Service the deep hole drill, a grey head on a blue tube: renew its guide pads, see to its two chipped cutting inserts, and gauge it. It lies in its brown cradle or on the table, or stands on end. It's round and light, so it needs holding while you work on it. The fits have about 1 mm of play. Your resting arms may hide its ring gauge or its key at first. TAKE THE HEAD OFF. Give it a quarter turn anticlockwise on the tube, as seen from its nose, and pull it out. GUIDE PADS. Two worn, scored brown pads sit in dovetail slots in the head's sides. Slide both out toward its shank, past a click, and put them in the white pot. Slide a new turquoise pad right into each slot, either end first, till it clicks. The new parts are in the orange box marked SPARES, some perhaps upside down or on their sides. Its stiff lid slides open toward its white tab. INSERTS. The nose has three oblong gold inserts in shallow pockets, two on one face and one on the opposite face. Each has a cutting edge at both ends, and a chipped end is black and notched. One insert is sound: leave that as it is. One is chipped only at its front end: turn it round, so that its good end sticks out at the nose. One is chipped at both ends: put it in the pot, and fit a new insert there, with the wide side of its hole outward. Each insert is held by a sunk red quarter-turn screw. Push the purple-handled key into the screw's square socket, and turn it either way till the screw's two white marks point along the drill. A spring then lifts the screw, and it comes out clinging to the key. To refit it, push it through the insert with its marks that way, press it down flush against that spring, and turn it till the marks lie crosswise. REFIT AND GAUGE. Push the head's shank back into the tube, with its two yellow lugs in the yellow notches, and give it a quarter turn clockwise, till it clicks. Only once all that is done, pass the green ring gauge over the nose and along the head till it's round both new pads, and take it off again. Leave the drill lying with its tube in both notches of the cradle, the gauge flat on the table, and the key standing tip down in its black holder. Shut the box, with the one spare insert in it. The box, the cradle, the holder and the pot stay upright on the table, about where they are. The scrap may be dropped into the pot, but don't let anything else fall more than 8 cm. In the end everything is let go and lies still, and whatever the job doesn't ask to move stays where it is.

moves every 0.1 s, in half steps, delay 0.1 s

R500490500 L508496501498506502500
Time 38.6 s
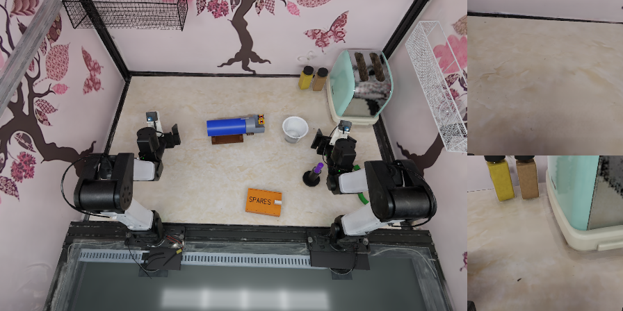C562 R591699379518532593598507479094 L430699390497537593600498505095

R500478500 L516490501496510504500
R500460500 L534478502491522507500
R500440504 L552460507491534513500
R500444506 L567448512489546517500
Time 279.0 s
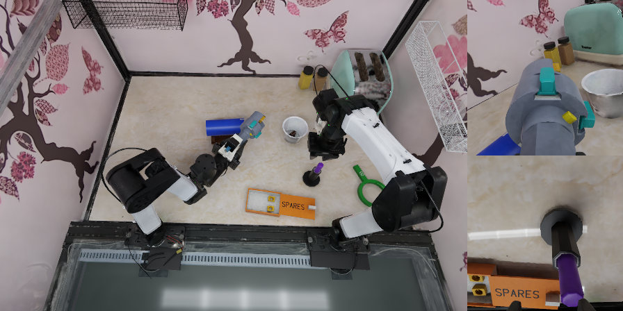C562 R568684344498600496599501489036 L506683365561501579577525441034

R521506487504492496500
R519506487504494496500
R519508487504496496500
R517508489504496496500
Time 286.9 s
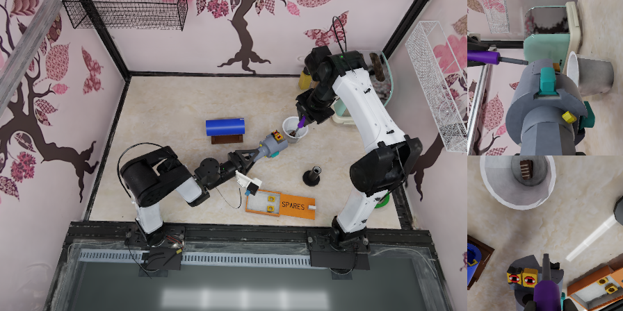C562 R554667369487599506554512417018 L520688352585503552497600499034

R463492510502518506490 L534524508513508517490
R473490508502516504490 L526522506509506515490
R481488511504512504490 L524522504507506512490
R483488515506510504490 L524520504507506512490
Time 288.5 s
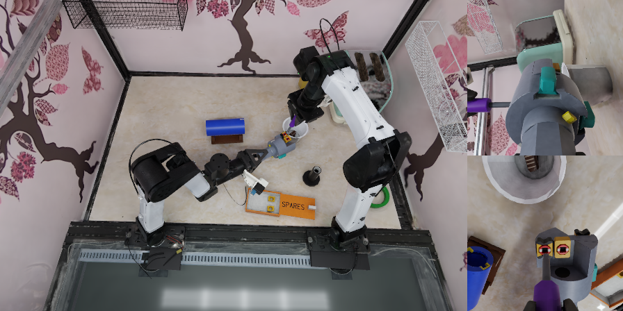C562 R549669371486599505546511412018 L527692354587507548486599510034

R496486498
R498486498
R500486498
R500488500
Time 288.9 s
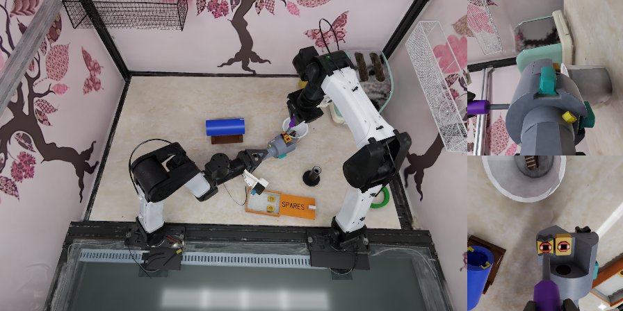C562 R548669370486599505545511412018 L527692354588508548486599510034

R500492500
R500496502
hold
hold
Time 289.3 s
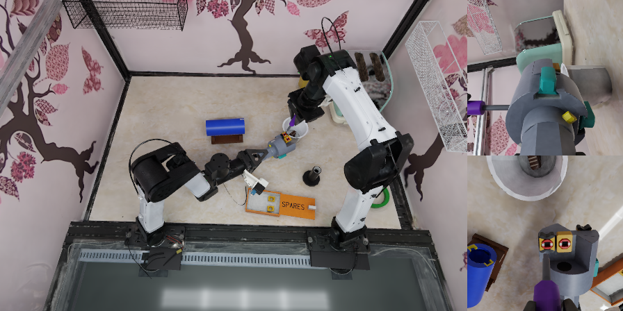C562 R548668370485599507545513412018 L527692354588508548486599510034

hold
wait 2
R500502498504474498490
R500502498506450496490
R500502498512412493490
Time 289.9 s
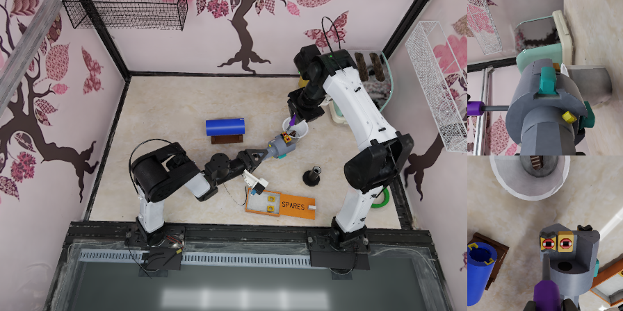C562 R548667371485599507549514414018 L527692354588508548486599510034

R500502498517382489490
R500502500521362487490
R502502500523352485490
R502502500523348485490
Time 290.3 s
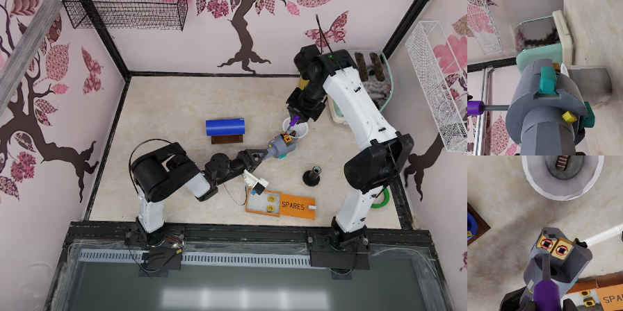C562 R549667370486599508586516451018 L527692354588508548486599510034

R500502500523346485490
R500502500521362487490
R502502500519378487490
R502502500513416491490
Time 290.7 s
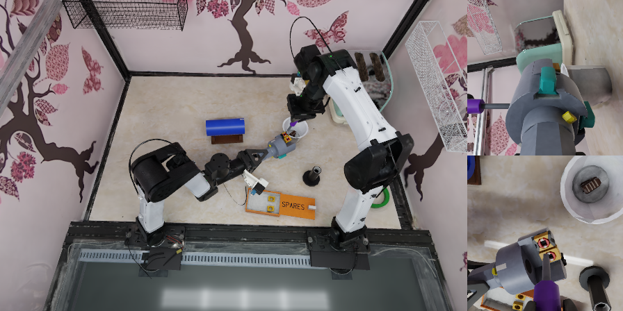C562 R550667371486599508598512518018 L527692354588508548486599510034

R502502500508448495490
R502502500504472498490
R502502500502484498490
R500502500502492500490
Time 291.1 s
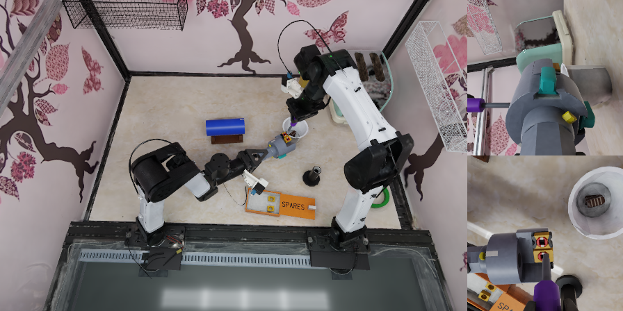C562 R550667371486599508590509543018 L527692354588508548486599510034

hold
hold
hold
R500506498500498500490
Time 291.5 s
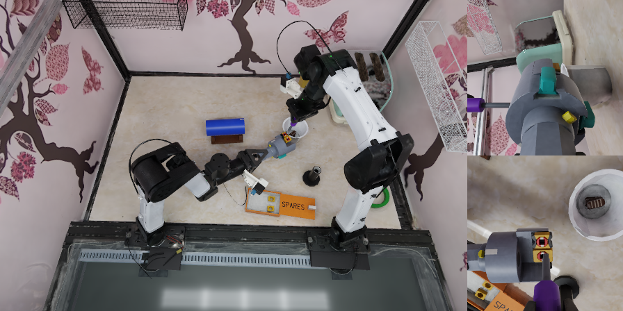C562 R550667371486599508588508546018 L527692354588508548486599510034

R498508498
R494514502500496498490
R490516505
R490514505504496500490
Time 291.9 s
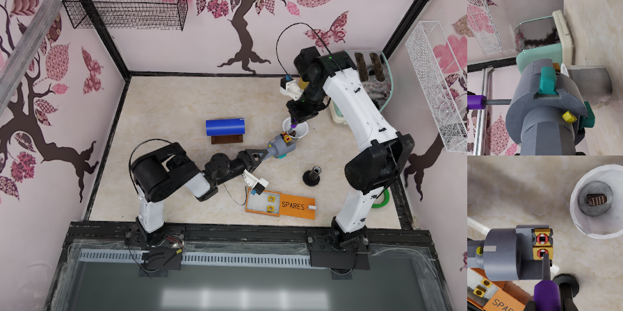C562 R550669370487599507588508547018 L527692354588508548486599510034

R490516505
R490516505504496500490
R489510507504496500490
R489510509
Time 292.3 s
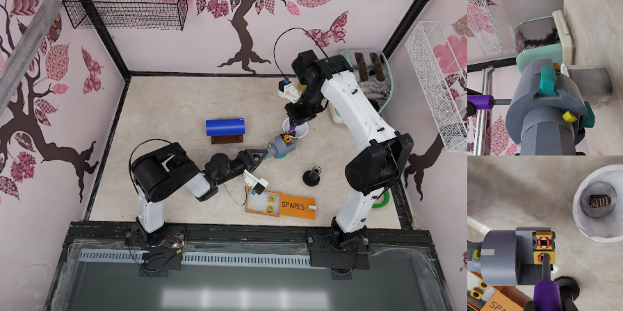C562 R549671370487599507587508549018 L527692354588508548486599510034

R491510507
R494512506
R494510506
R494506506
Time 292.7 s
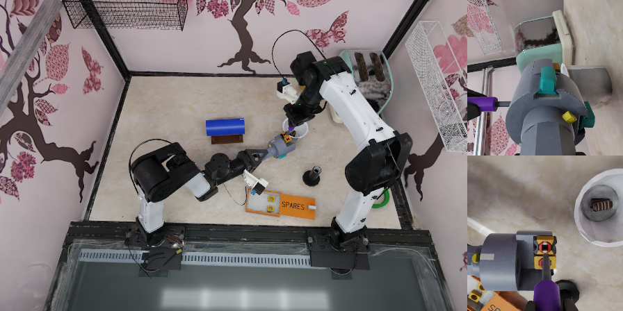C562 R549672370487599507586508550018 L527692354588508548486599510034

R494504506
R494504504
R496504504
R496502502
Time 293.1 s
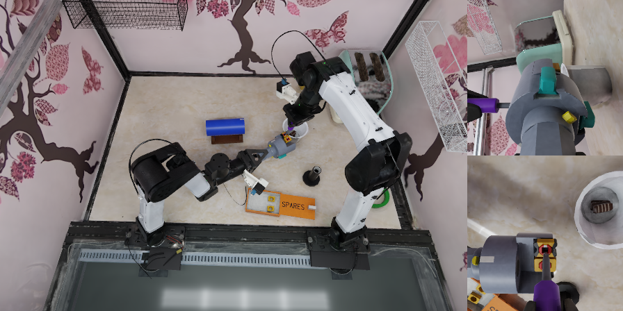C562 R548673371487599508586508550018 L527692354588508548486599510034

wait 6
R500502500
R500504502
R500504502
R498504502
R498506502
R498508502
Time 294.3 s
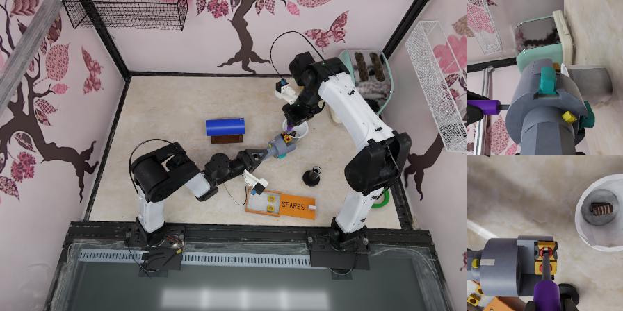C562 R548673371487599508586507550018 L527692354588507548486599510034

R500508502
R500506502
R500506504
R500504502
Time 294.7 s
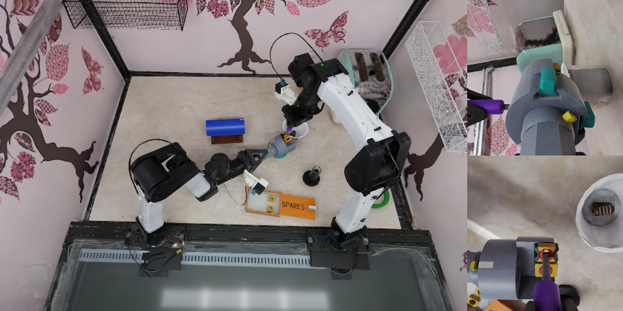C562 R548674371487599508586507550018 L527692354588507548486599510034

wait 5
R500502502
R500504502
R498506502
R498510502
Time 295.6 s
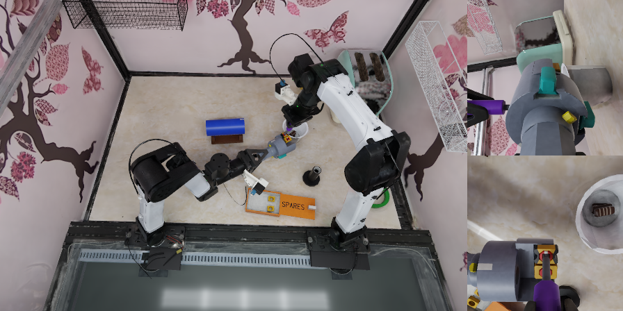C562 R548675371487599508586507550018 L527692354588507548486599510034

R498512502
R498514502
R498512502 L500496500
R498512502 L500492500
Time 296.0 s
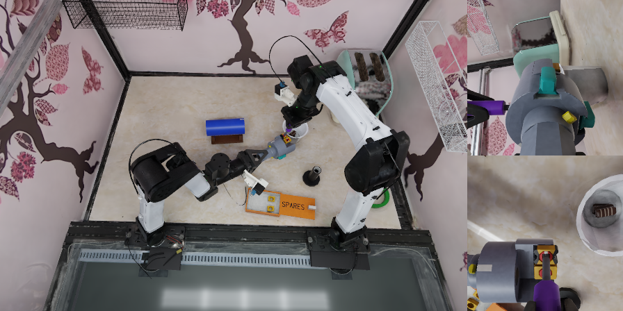C562 R548676371487599508586507550018 L527693354587509548485598509034

R498510502 L500490500
R498508502 L500490500
R496508502 L502488500504500494490
R498508502 L502488500504500494490
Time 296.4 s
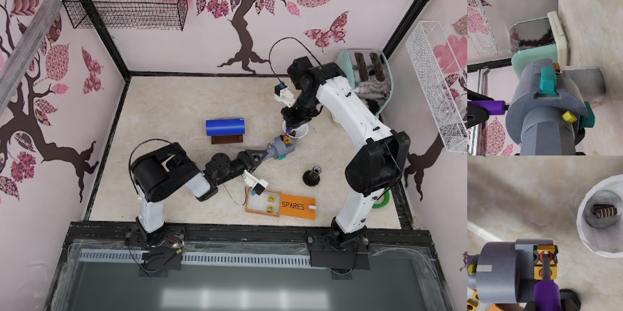C562 R548677371487599508586507550018 L527694354587510548484598508034

R498508502 L500488500502500494490
R498508502 L502488500502502494490
R498508502 L502490500
R498506502 L502490498
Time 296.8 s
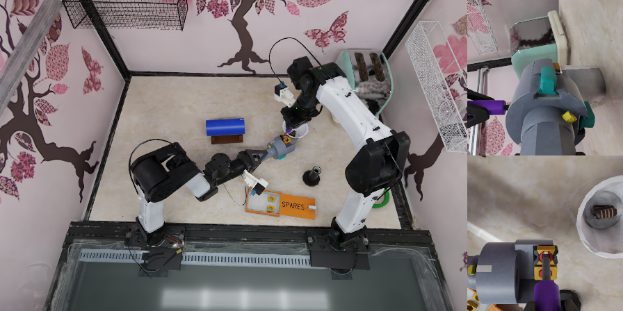C562 R547677371487599509586507550018 L527693354587510548485598508034

R498506502 L502492496
R498506502 L502490498
R498504502 L502490498
R498504502 L502490498
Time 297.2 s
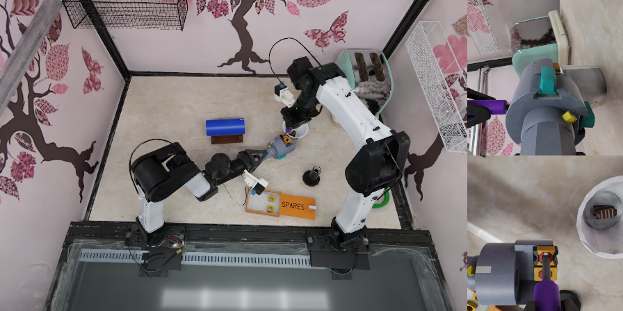C562 R547677371487599509586507550018 L527693354587509548485599508034

R498504502 L502490496
R498504502 L502490498
R498504502 L502490496
R498504500 L502490496
R498504500 L502490498
R498504500 L502490498
R498504502 L502490498
L502490500
L502488500
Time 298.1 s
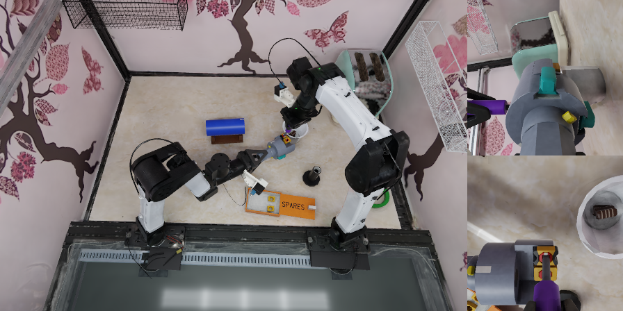C562 R547677371487599508586507550018 L527694354587509548485599508034

L502486500
L502486500
L502486500
R500500500498526502490 L502486500
R500498500494550506490 L502486500
R500500500489588509490 L502486500
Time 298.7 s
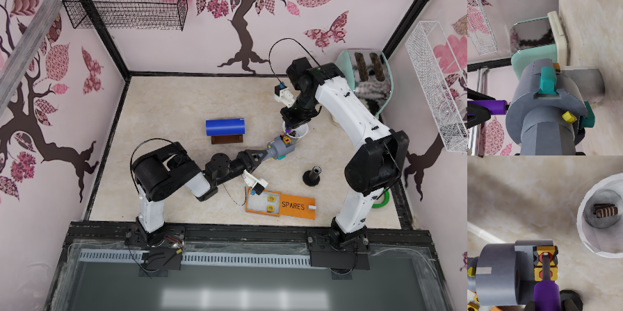C562 R547678371487599508589508545018 L527694354587510547485599508034

R500500500485614511490 L502486500
R500500500481634515490 L502486498
R500498500481644515490 L502486498
R498498500479648517490 L502486498
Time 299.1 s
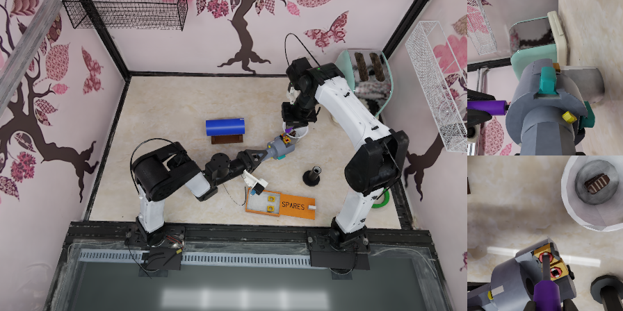C562 R547678371488599508599513494018 L527694354587510548485599508034

R498498500479652517490 L502486498
R498498500481636515490 L502486498
R498498500483620513490 L502486498
R498498502489580509490 L502486498
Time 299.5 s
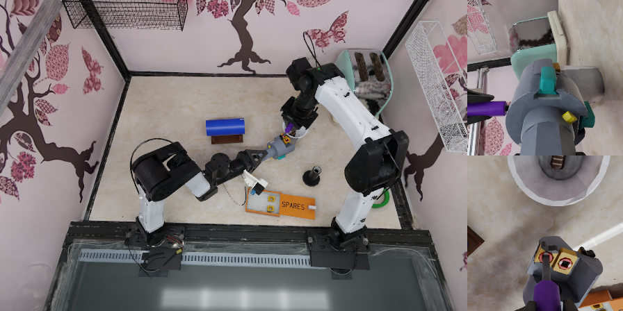C562 R547678371487599507571514431018 L527694354587510548485599508034

R498498502496548506490 L502486498
R498492502500524504490 L502486498
R498486504502512504490 L502486498
R500482502504506502490 L502486498
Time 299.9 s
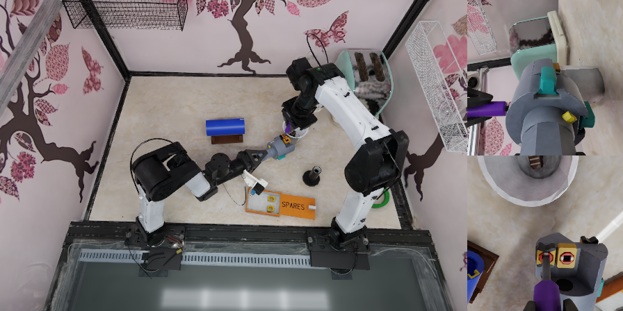C562 R546678371487599507551512415018 L527694354587510548485599508034

R500478502 L502486498
R504474500 L502488500
R506470498 L502488500
R506470498 L502490500
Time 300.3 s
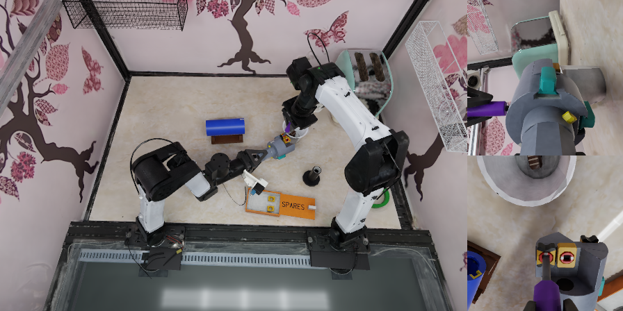C562 R546677371487599507550512414018 L527693354587509548486599508034

R508468497 L500492500
R508468497 L500494500
R508470497
R508472497
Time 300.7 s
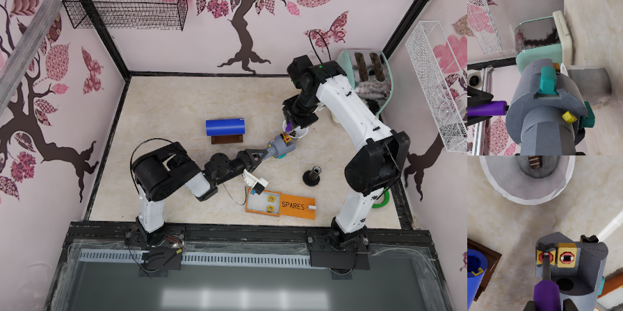C562 R547675370487599507549513414018 L527692354588507547487599509034

R508474499
R508480499
R508486497
R508488497
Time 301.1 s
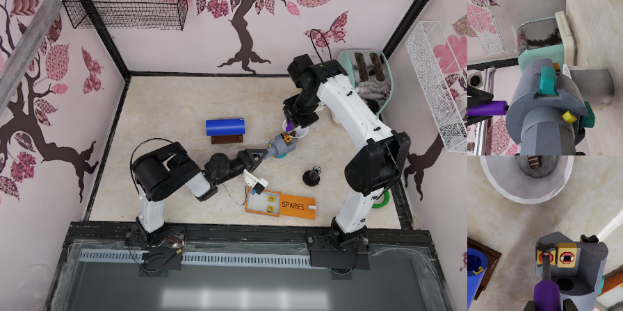C562 R547675370487599507549512414018 L527692354588506547488599510034

R508488497 L500504502
R508486497
R508484497
R506484496
R504486496
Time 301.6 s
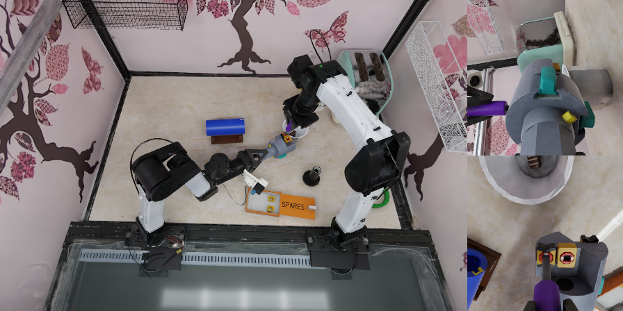C562 R547675370487599507549512414018 L527692354588507547487599510034

R504486496
R504488498 L498504502
R502492498 L498506502
L498510502
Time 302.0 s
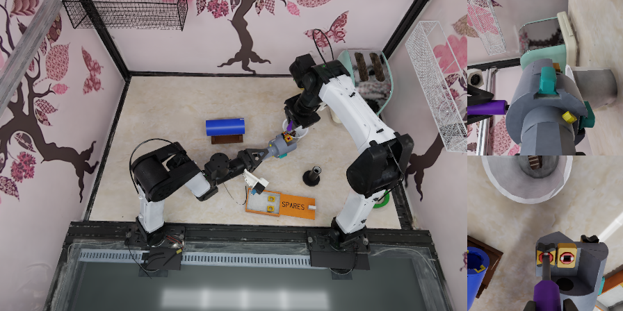C562 R547674370486599508549514414018 L527691354588505547488599511034

L496512502
L496512502
L498512502
L498510502
L498510502
L498510502
L498510502
L498510502
L498510502
L498510502
L498510502
L498510502
L498510502
L498510500
L498508502
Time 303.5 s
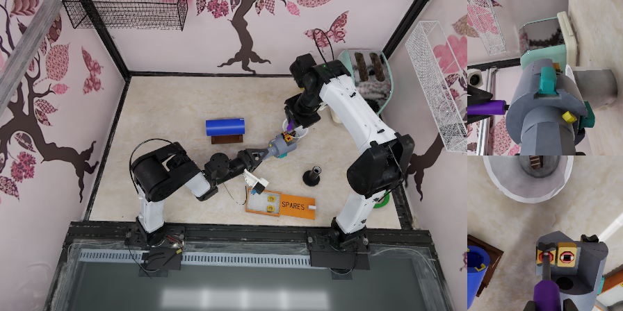C562 R547673370486599509549514414018 L527691354588506547488599510034

L498508502
L498506500
L498506500
R500494500 L498506500
R500488502 L498506500
R500488502 L498504500
R500486506 L498504500
R500488504 L498504500
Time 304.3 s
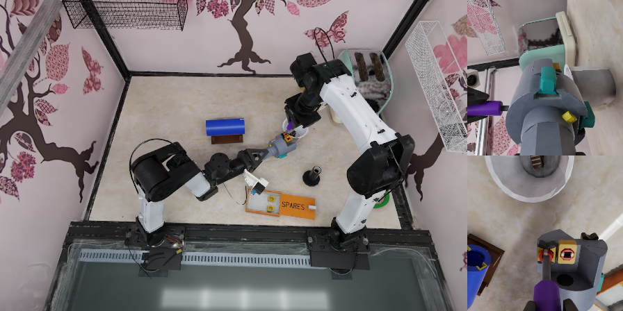C562 R547673370486599509549515414018 L527691354588506547488599510034

R500490504 L498504500
R502490504 L498504500
R502490502 L498504500
R502490504 L498504500
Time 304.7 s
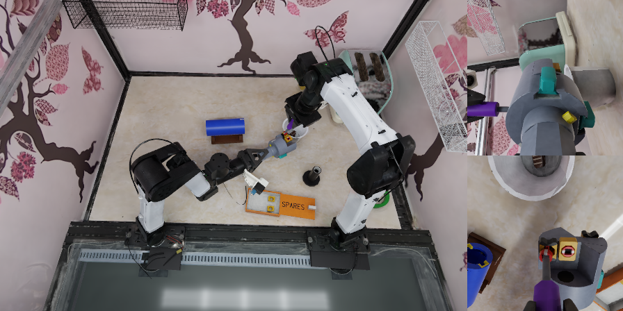C562 R547671370486599509549515414018 L527691354588506547488599510034

R502490502 L498504500
R504488502 L498504500
R504488502 L498504500
R506488502 L498504500
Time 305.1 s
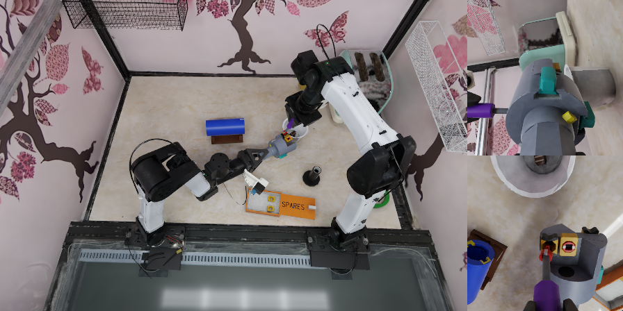C562 R547670370485598510549516415018 L527691354588506547488599510034

R506488502
R506492502
R506494504
R506504502
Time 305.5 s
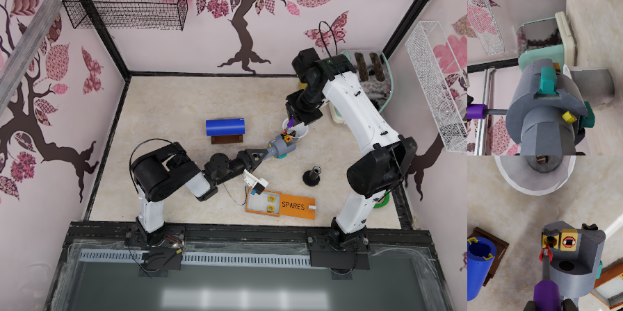C562 R547668369484598510549517415018 L527692354588506547487599510034

R506510504
R506512504
R506512502
R506510502
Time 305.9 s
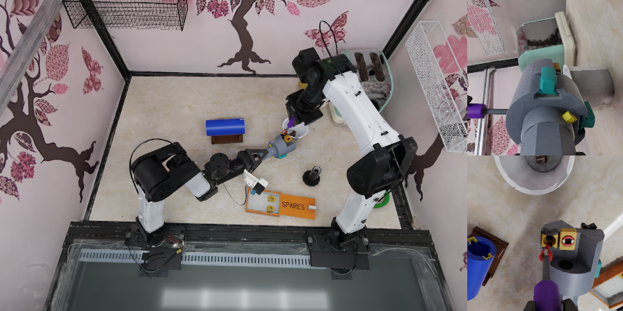C562 R547668369484598510549516415018 L527692354588506547487599510034

R506510502
R506508502
R506508502
R506508502
R506506502
R504506502
R504506502
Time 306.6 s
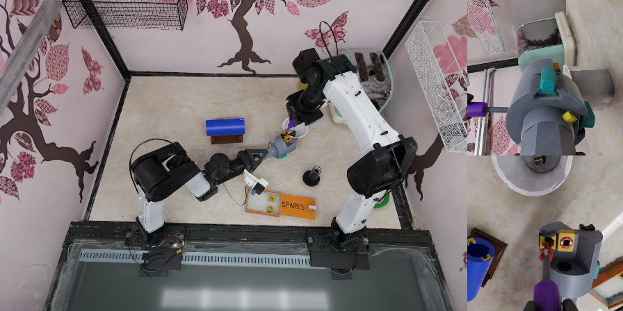C562 R547668369485598509549516414018 L527692354588506547487599510034

R502506504
R502506504
R502506504
R500504502
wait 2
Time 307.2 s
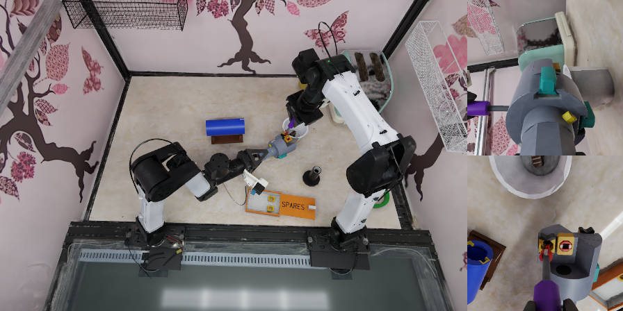C562 R548669369486599509549515414018 L527692354588507547487599510034

hold
R500496500
R500494500
R502484498
R502472498
R507454492506500502490
R511442487510500505490
R513438481512500505490
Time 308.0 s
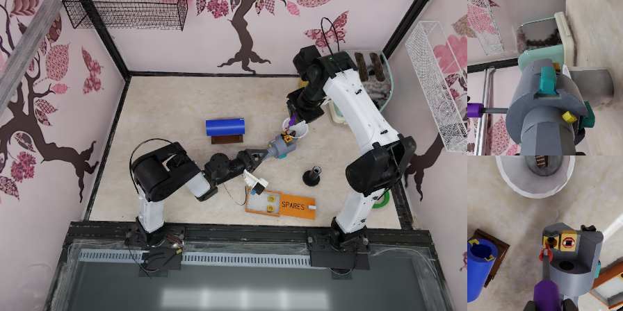C562 R548666370485598510549516414018 L527692354588507547487599510034

R516430477514500507490
R528432472514498505490
R542444469512496503490
R563464462508494501490
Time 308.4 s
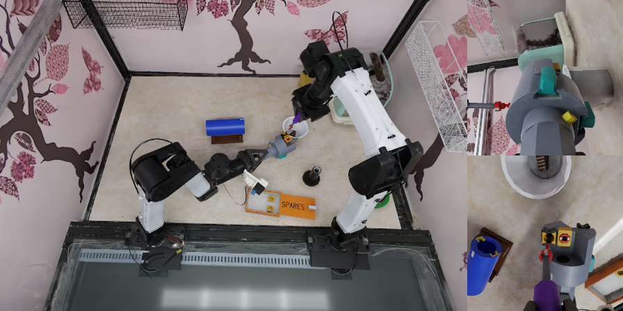C562 R551661369485598514549519415018 L527692354588507547487599510034

R575482457504490498490
R571492457500488498490
R567494454500484496490
R565496452500482496490
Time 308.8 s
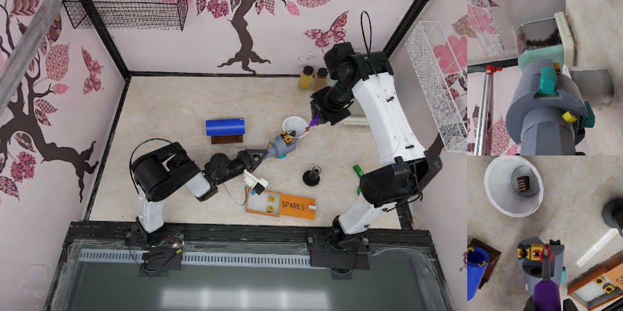C562 R564660364487598514550518415018 L527692354588507547487599510034

R566498448500482496490
R556502436500478494490
R545506423499474490490
R529506430499474490490
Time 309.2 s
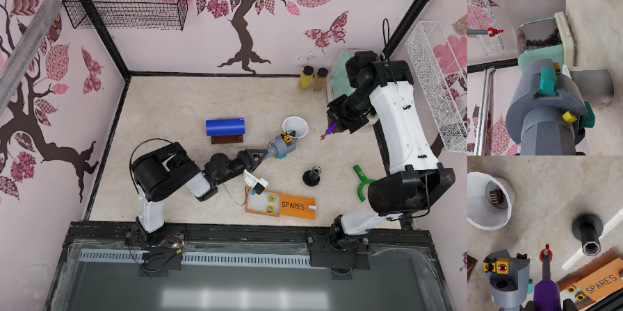C562 R575662357490599510555514418018 L527692354588507547487599510034

R504510432499474488490
R484516433499476486490
R480516445499482488490
R476518464499488492490
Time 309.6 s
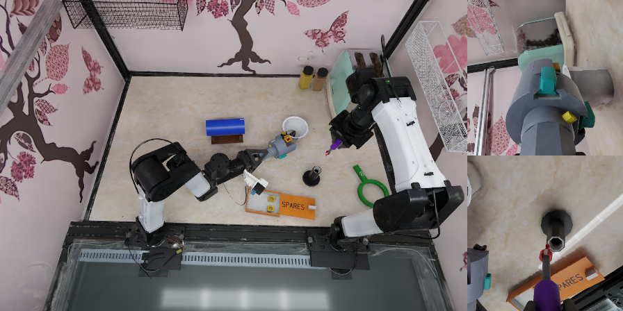C562 R576666345495600505566507425018 L527692354588507547487599510034

R481522481498494494490
R483526487498498494490
R486524493498500498490
R494518500500504498490
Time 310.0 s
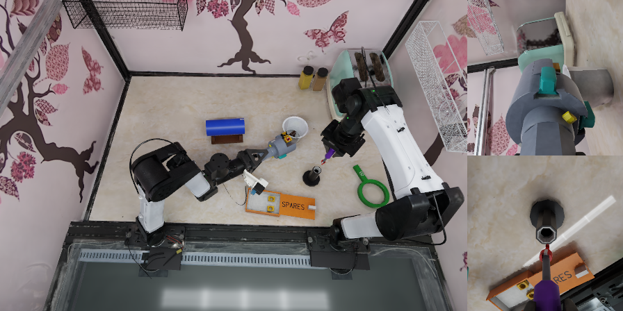C562 R573671342499600501571502429018 L527692354588507547487599510034

R498516502
R498518502498504500490
R496518502
R496512502
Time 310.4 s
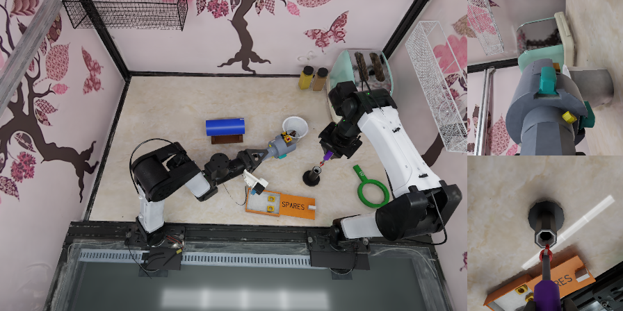C562 R573674342499600500570500429018 L527692354588507547487599510034

R496512502498502500490
R496512500
R496514500
R496510498
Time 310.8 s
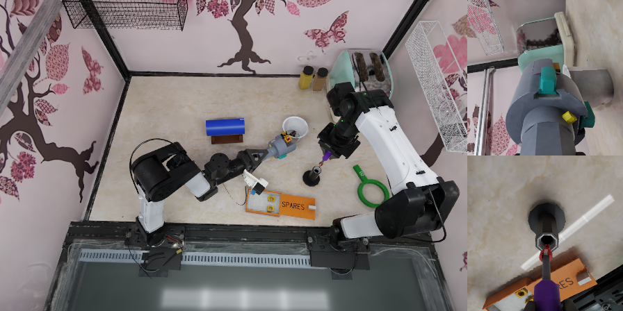C562 R573676343500600499570500429018 L527692354588507547487599510034

R496504498
R496500498
R496500496
R496500496
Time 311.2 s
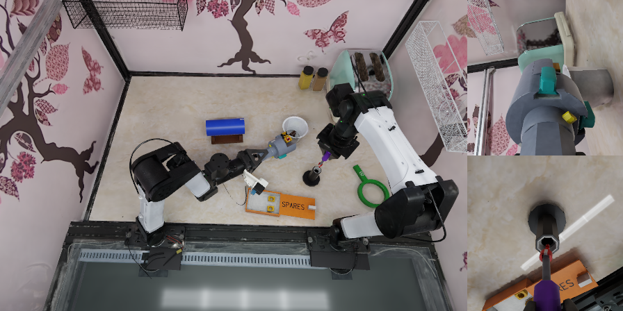C562 R573677343500600499570500429018 L527692354588507547487599510034

R496500496
R496500496
R498500496
hold
hold
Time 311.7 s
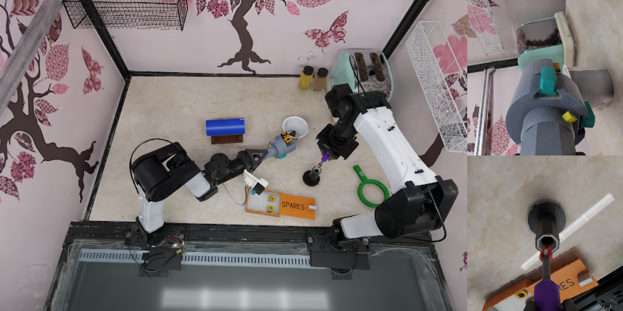C562 R573677342500600499570499428018 L527692354588507547487599510034

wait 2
R500496498
R500494496504500500490
R498500494
R499506492
R498512496
